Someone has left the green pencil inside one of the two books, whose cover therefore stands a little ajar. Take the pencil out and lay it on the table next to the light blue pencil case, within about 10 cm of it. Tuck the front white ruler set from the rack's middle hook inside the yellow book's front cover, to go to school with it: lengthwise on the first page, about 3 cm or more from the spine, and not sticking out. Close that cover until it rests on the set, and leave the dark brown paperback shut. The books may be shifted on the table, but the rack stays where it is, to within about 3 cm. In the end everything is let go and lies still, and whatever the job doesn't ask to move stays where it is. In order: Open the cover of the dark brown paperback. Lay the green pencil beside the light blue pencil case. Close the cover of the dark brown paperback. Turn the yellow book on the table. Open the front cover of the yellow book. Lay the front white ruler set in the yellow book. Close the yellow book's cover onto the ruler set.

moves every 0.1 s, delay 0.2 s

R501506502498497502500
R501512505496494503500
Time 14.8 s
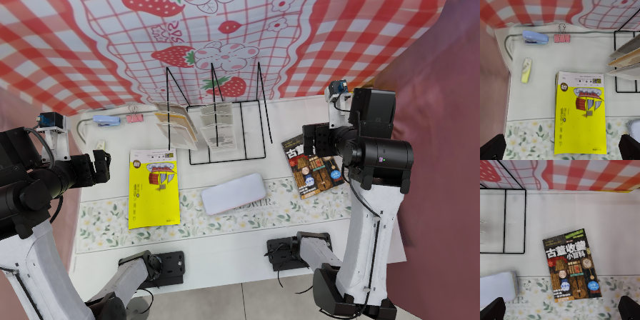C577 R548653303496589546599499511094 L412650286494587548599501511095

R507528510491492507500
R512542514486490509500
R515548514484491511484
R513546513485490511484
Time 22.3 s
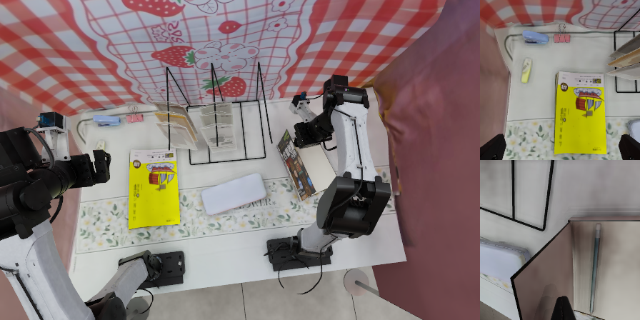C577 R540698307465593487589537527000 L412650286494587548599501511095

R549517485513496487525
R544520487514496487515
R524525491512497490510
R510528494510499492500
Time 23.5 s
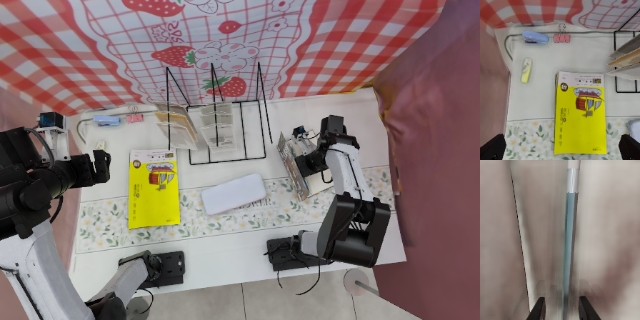C577 R548720294480598499592519535029 L412650286494587548599501511095

R501505503
R501504502
R500504501
R500504501
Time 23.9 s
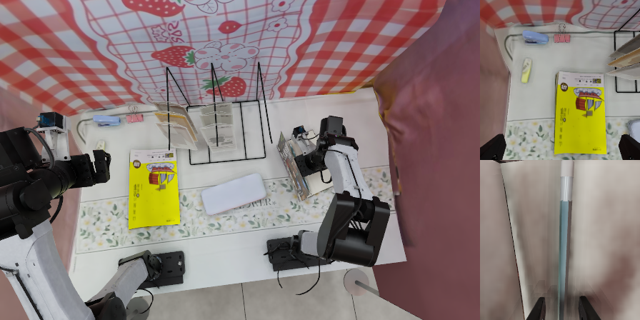C577 R548721295481598500592518535029 L412650286494587548599501511095

R500504501
R500503500
R500503500
R500503499
R500503499
R500503499
R500503499
R500503499
R500503499
R500503499
R500503499
R500504499499500500477
R500505499499500500477
R498504498499500502489
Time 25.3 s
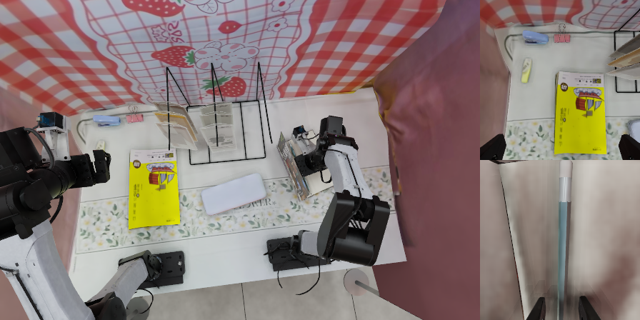C577 R549722296482598501592516535017 L412650286494587548599501511095

R496503496498500503500
R497497495497499503500
R498490493496499503500
R500478494497499503506
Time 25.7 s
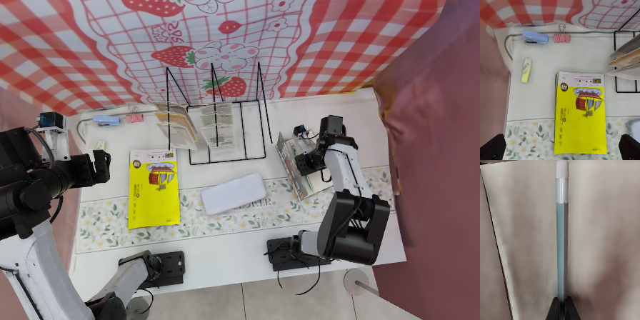C577 R550722296483599501592515535006 L412650286494587548599501511095

R502466495497500503500
R503464498
R504465500502500502500
R503474497
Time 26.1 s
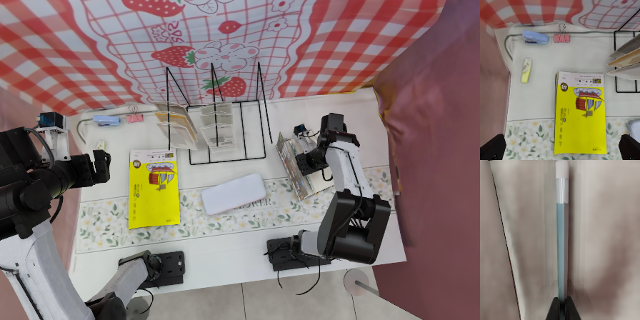C577 R550718296482598498592517535006 L412650286494587548599501511095

R501480495
R500483498
R500484500
R501484501503500502500
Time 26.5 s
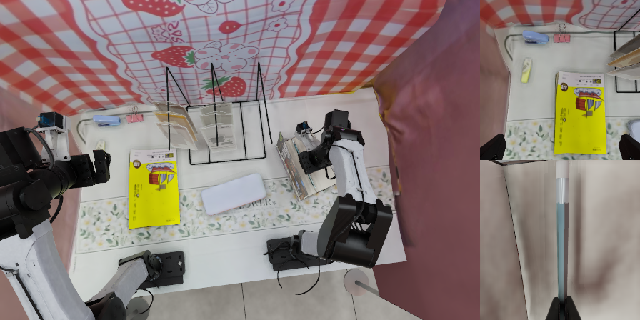C577 R550715295482598497592518534006 L412650286494587548599501511095

R501484501503500501500
R500486502503500501500
R499491501
R499497499
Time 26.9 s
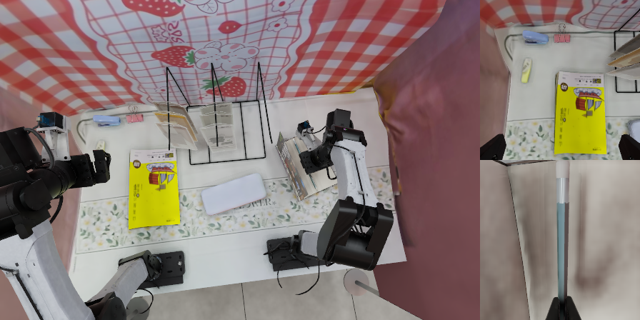C577 R551712296482598499592517534006 L412650286494587548599501511095

hold
hold
hold
hold
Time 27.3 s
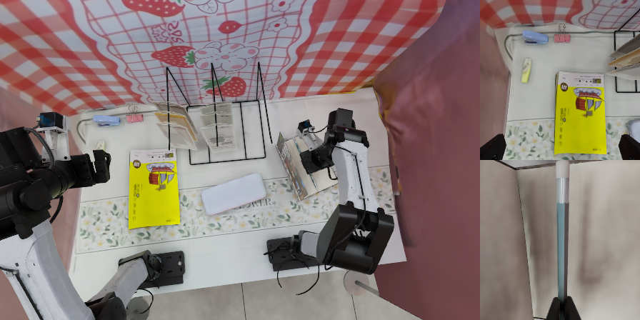C577 R550711295481598499592518535006 L412650286494587548599501511095

R501494498501498500500
R502487495502497500500
R505468490505494499500
R507452486509492498500
R507440482511490496500
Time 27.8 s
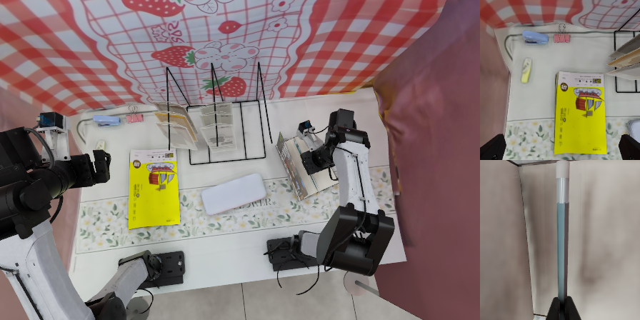C577 R551708294481598500591518537006 L412650286494587548599501511095

R504437477511489496500
R495447469507485495500
R489458464503482495500
R476470457500477493500
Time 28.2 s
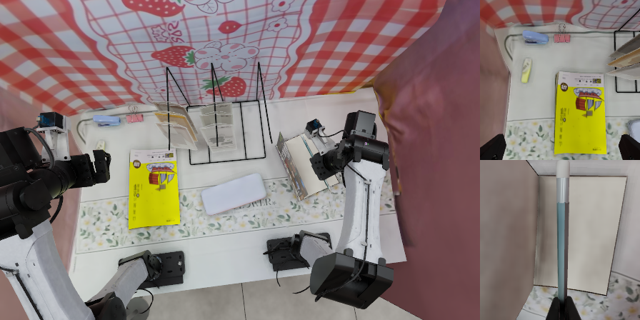C577 R553687290485598516588505547006 L412650286494587548599501511095

R467475454498472492500
R458487455498468491500
R457496458497467491500
R454512465497465492500
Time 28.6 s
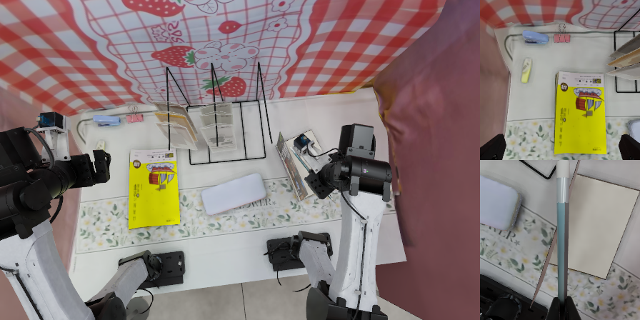C577 R543677278486598516572499570006 L412650286494587548599501511095

R452525469495464492500
R451534474495463493500
R450536480498463493500
R448540486501464495500
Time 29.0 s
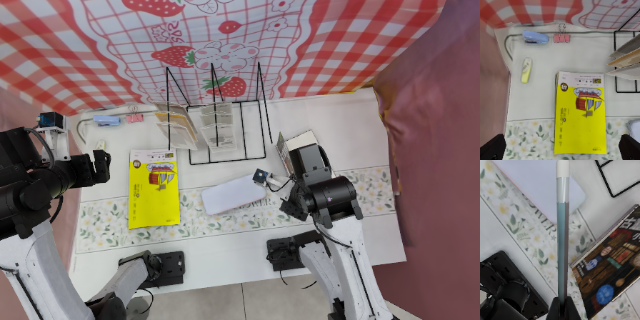C577 R525681265486599505532500595006 L412650286494587548599501511095

R446544489503464496500
R449549493504468497500
R451552495505471498500
R461556499506479500500
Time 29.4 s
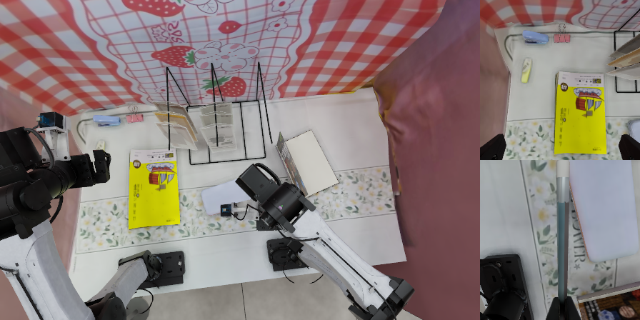C577 R509694257491600496489503599006 L412650286494587548599501511095

R469558502506485501500
R480555506506492502500
R486550508505496502500
R490540508505498503500
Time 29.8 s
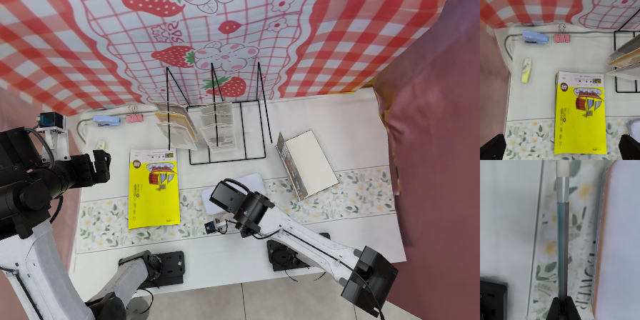C577 R501711254495600494470505595006 L412650286494587548599501511095

R492531507505498502500
R494523506505499502500
R496520505504499500500
R499515503503499499500
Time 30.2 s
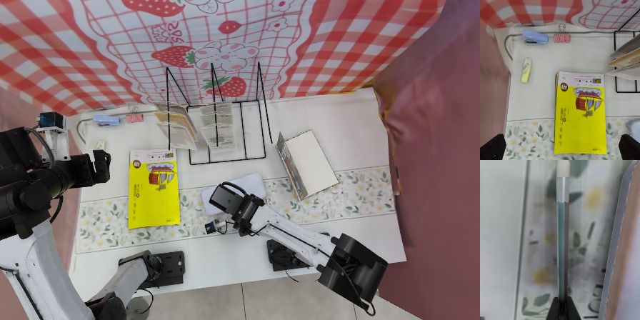C577 R500721254494600495469503595006 L412650286494587548599501511095

R500511502503499499500
R501508502503499499500
R502507501502499498500
R502506501502499498517
